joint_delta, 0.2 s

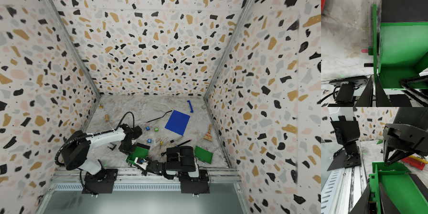R joints 86 111 18 78 11 3, 60 84 49, 26 93 -26, 96 -27 0, 18. L joints -48 90 54 -67 8 -30, 119 141 53, -25 6 -97, -27 -96 1, 7. Camera -133 -52 872, 64 -3 -76, 0 -100 4

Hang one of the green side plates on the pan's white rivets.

R500500500500500500482 L494502502501500495493
